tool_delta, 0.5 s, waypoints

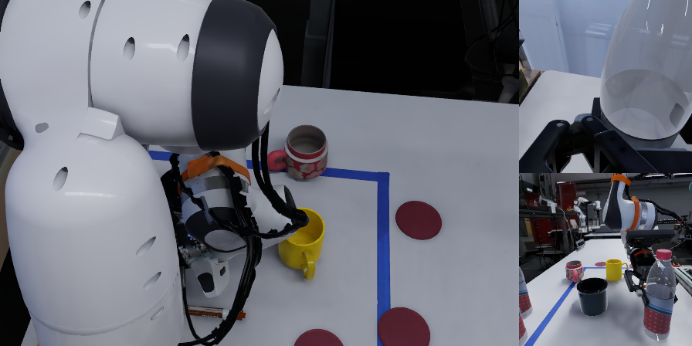R -258 836 421, -89 45 -8, -9 0 100, 67. Camera 938, 0 80 60, 100 0 0

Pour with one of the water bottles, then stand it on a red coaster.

R535504467499498499460
